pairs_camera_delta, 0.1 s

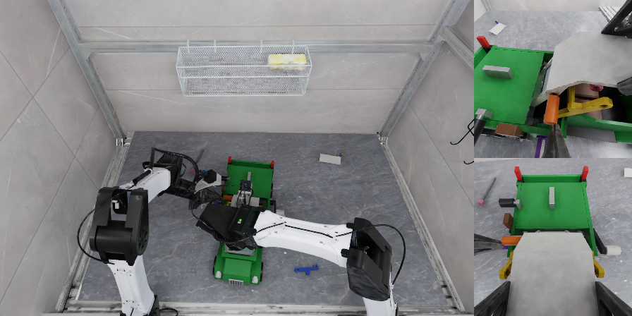R 20 162 822, 11 -12 99, 99 11 -9, 84. L -59 131 895, 88 30 37, 0 77 -64, 0. Camera 899, 0 -63 -78

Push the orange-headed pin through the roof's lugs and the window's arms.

R: position x=+0 y=+0 z=+0 rotation rx=+0.0 ry=+0.0 rz=+0.0 grip=-41 | L: position x=-4 y=+0 z=+1 rotation rx=+0.9 ry=-0.1 rz=+0.5
